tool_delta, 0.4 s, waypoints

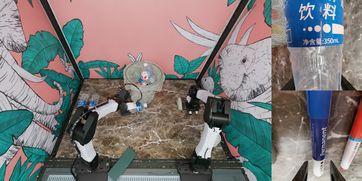R 446 863 497, 14 99 0, 99 -14 -2, 35. L -55 810 478, 25 90 35, 21 30 -93, 60. Camera 884, 0 77 64, 100 -1 0

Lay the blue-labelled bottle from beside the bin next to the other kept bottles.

R478496441502493499511 L415521438505488446485
